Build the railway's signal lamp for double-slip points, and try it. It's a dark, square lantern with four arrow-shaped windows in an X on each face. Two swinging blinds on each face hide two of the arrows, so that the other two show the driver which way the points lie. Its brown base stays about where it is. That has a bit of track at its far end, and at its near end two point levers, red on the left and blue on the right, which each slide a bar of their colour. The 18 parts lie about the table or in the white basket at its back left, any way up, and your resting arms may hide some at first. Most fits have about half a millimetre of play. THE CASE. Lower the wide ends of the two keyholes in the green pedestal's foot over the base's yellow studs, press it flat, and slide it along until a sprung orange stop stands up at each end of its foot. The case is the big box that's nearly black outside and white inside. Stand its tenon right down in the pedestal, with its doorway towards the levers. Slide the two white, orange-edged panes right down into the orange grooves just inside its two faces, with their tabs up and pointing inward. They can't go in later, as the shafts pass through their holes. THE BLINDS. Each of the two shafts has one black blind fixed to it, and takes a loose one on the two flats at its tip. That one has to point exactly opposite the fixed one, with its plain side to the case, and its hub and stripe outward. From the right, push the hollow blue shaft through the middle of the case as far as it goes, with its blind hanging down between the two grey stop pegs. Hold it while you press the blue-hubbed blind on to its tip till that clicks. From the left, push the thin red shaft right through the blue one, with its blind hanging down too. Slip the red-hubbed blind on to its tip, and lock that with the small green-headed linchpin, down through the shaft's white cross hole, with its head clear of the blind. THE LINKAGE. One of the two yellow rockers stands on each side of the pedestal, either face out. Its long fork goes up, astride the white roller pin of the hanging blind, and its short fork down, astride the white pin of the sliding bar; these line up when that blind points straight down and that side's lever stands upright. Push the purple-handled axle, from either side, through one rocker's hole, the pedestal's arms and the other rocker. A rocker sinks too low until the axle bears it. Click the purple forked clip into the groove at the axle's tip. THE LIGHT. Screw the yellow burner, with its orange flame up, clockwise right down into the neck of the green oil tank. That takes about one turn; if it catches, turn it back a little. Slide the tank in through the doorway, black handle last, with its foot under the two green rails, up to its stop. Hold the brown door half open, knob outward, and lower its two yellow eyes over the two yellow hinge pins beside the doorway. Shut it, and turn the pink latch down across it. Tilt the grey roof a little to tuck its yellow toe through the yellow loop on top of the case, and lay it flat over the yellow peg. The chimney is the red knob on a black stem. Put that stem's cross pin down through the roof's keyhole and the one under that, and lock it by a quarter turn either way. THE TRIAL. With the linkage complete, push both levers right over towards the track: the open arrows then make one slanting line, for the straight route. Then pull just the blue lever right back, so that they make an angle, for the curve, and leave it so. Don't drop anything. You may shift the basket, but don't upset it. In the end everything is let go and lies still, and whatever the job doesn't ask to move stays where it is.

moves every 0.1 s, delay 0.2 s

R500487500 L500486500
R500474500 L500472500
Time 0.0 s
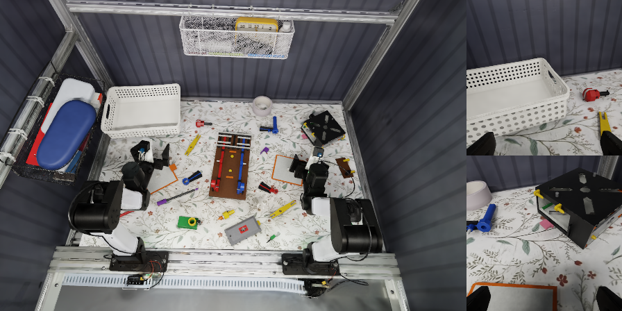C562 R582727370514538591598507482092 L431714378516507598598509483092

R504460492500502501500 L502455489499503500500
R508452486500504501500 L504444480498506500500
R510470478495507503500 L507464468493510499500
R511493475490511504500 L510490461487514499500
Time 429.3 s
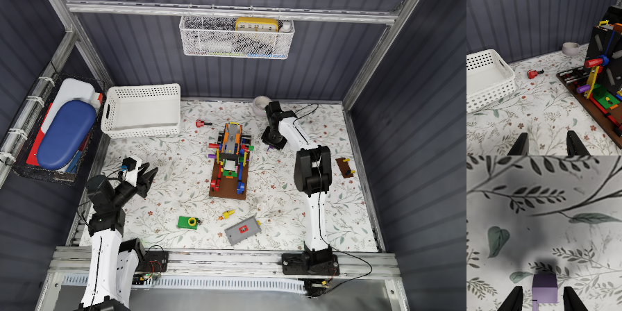C562 R550744393502599517588506452037 L438697344550524583586500448034

hold
hold
R501498501
R501498501
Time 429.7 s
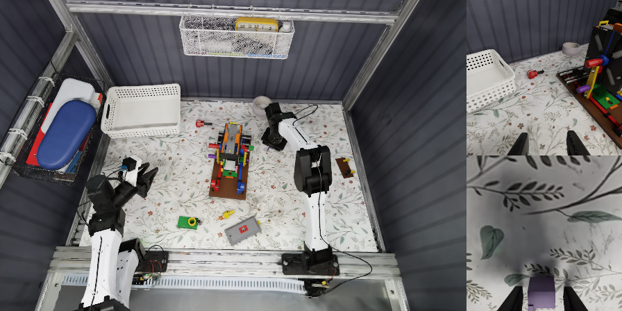C562 R551745393502599517588506452037 L438697344550524583586500448034

hold
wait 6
R500499500500500500481
R500498500500500500481
R500499500500500500489
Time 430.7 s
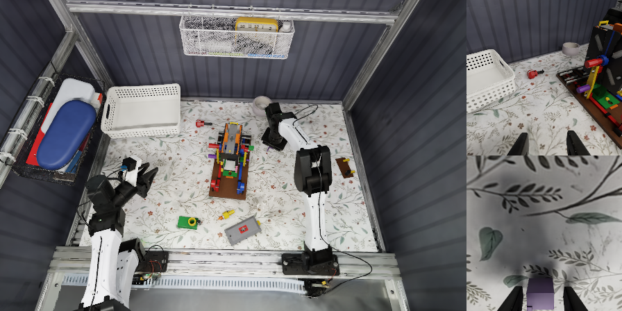C562 R551745393503599517588505452029 L438697344550524583586500448034

R499498501
R499498501
R499498501
R499499501501500500481
R499499501501500500481
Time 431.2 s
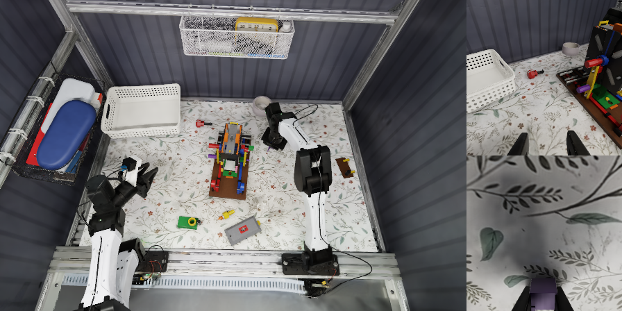C562 R551745394503599517588506452020 L438697344550524583586500448034

R499499501500500500482
R499499500500500500482
R500499500500500500482
hold
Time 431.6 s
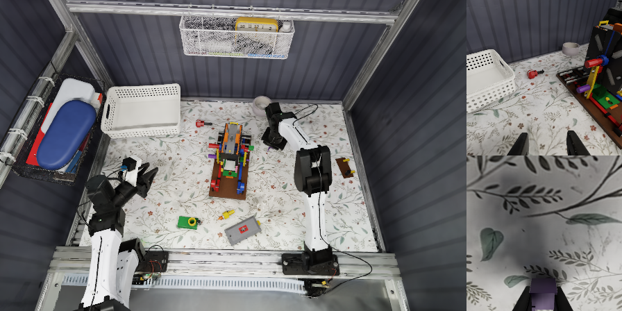C562 R551744394503598518588506452019 L438697344550524583586500448034

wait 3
R498490498
R497479497
R493475491500493501490
R491474485501487501490
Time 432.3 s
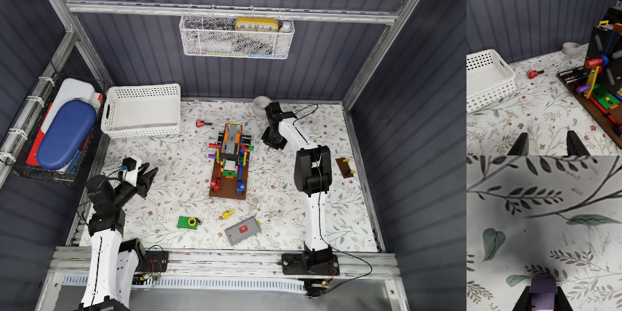C562 R551743394503599517588505452019 L438697344550524583586500448034

R487477477500481501490
R482478474501477501490
R478481474501474503490
R477486474501473503490
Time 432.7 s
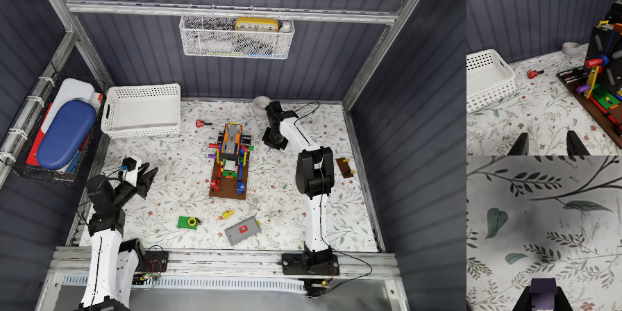C562 R549739387503599515594503466019 L438697344550524583586500448034

R479491477501475504490
R480494481502477504490
R482495485503481504490
R485497491503487504490
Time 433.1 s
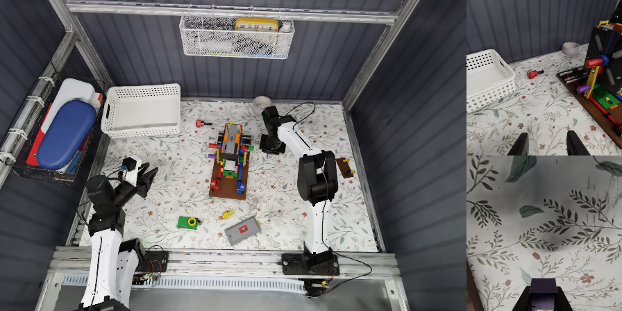C562 R545739379499599513599502488019 L438697344550524583586500448034

R488499496503492505490
R490500500503495505490
R491501500503497504490
R491501500503498504490
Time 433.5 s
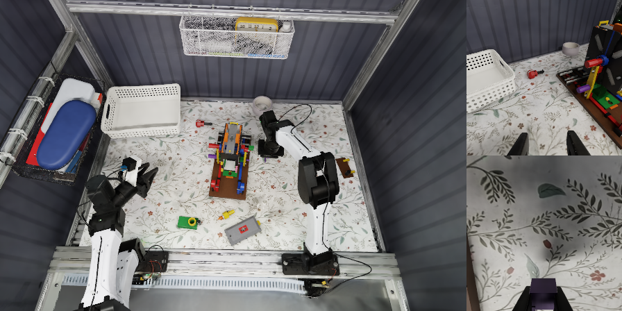C562 R544740378498599513600502496019 L438697344550524583586500448034

R491502499502498504490
R491501498502498504490
R491499498502498504490
R492498498501498504490
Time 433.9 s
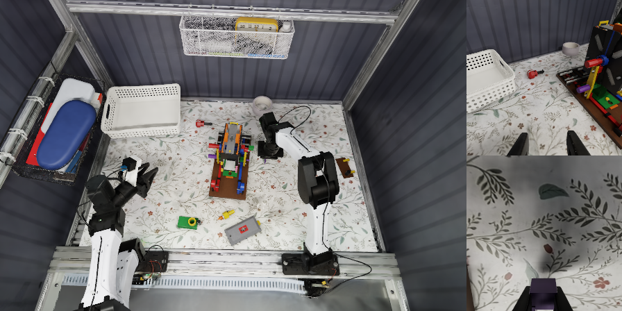C562 R543742378498599515600503496019 L438697344550524583586500448034

R492496499501498504490
R492495499501498504490
R492495499501498504490
R493496499501498503490
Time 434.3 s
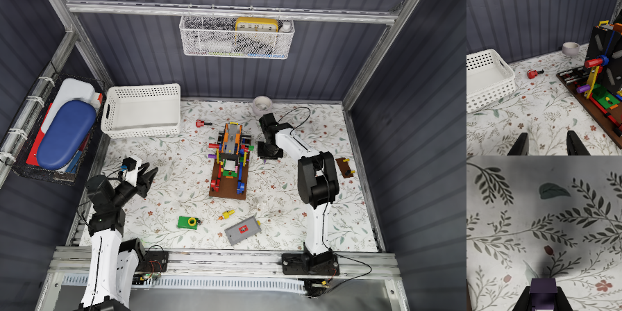C562 R543743378497599515600503496019 L438697344550524583586500448034

R495496498
R497496499
R499496500
R500497501
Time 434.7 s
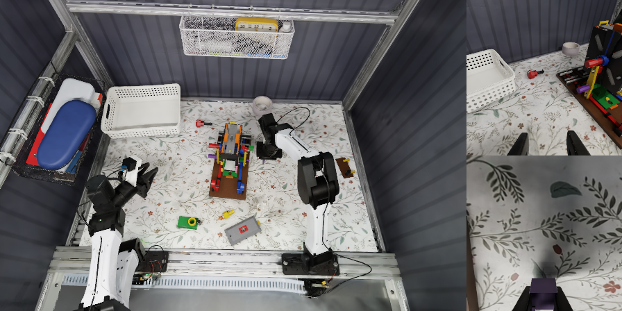C562 R541742378495599515600506498019 L438697344550524583586500448034

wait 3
R501503500
R501506499
R501509499499500498490
R501510498
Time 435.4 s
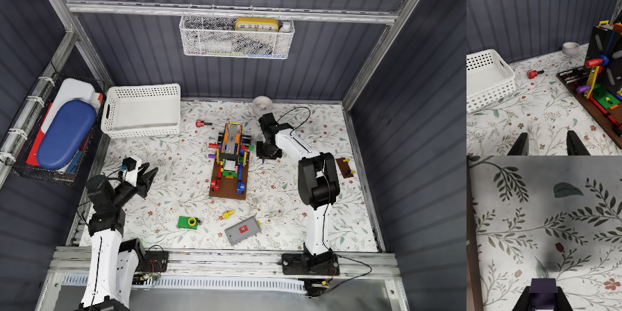C562 R541742378494599516600506498019 L438697344550524583586500448034

R500511499498499498490
R500514498498499498490
R501514498498499498490
R502514498498499498490
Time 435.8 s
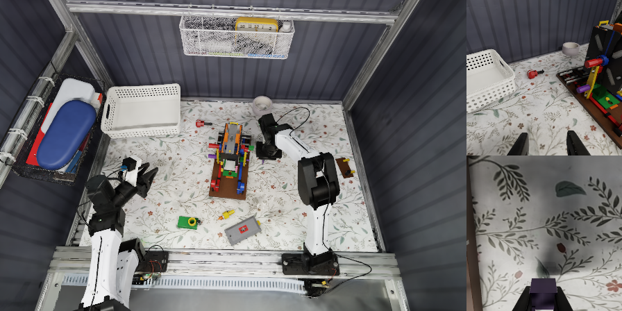C562 R541742378494599516600506499019 L438697344550524583586500448034

R502513498497499498490
R502513498497500498490
R502513498497500498490
R502513498497500498490
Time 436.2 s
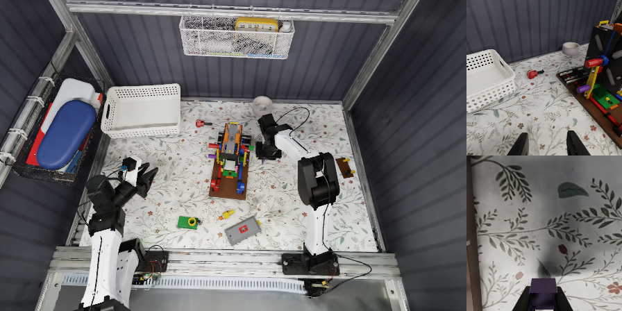C562 R541742378494598516600506500019 L438697344550524583586500448034

R502513498497500498490
R502511498498500498490
R502506499
R501502500
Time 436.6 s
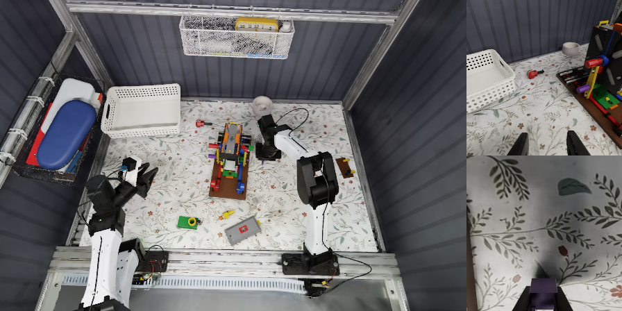C562 R541745377495599514600505500019 L438697344550524583586500448034

R502501500
R503501501
R502500501500501500519
R502500501500501500519
R502500501500501500517
R502500501
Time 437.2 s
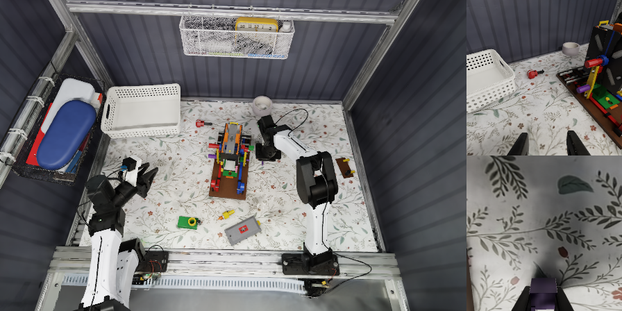C562 R541745377495599514600505500037 L438697344550524583586500448034

R502499501
R502499501
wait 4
R501490498 L515502497495499498500
R502481496 L530504494490498496500
R502473495 L540506492486497494500
R505461492503500500500 L538504492484493494491
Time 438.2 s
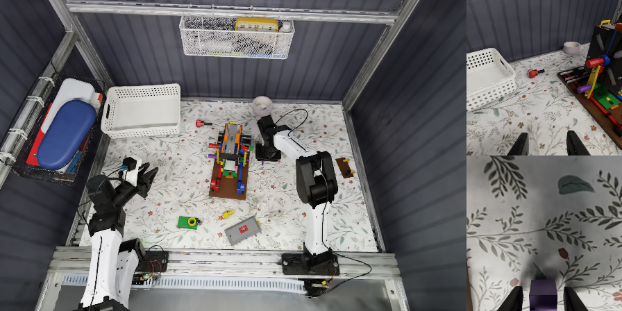C562 R541745377495599514600505500037 L442698343552526581585497447034

R508448491506499501500 L531503495483488494491
R510440491508499502500 L528501497483486495495
R513441486510499502500 L527502498484484496500
R516449482511498501500 L526503499484483497500
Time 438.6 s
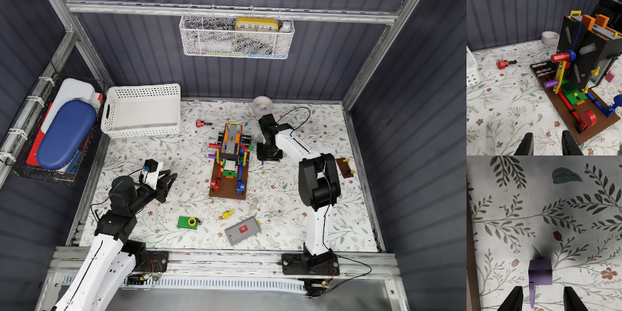C562 R542736375495598517600505500037 L459699337556535575582486445026

R518455479511498500500 L526502499485483498500
R517454482513497500500 L526500500486482499500
R516451486515497501500 L527498500488482499500
R516452487516497501500 L528498499489484499500
